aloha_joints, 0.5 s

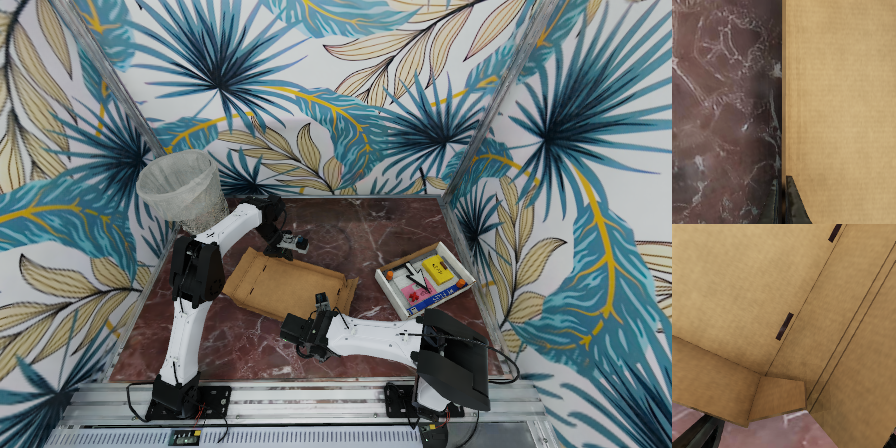R joints 69 95 57 -50 21 58, 154 -63 40, 33 -9 -94, 16 -98 15, 88. L joints -20 137 120 -74 25 89, 409 85 46, -17 -39 -90, -94 32 4, 3. Camera -38 -64 798, 62 -1 -78, -1 -100 1
[-0.344, 2.383, 2.087, -1.291, 0.436, 1.545, 0.03, 1.211, 1.662, 0.995, -0.869, 0.371, 1.015, 0.94]

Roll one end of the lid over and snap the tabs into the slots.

[-0.345, 2.382, 2.075, -1.333, 0.432, 1.565, 0.00, 1.198, 1.661, 1.019, -0.854, 0.374, 1.009, 0.93]
